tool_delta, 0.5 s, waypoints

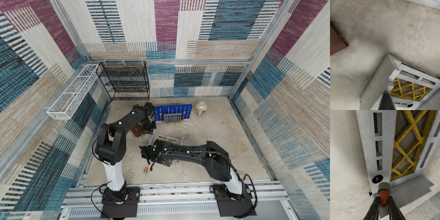R 27 736 239, 31 89 34, 25 -42 87, 13. L -100 724 383, 19 98 -7, 96 -17 22, 0. Camera 799, -1 77 63, 100 1 0

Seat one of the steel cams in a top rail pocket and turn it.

R504492514501497498487 L502499506499501502500
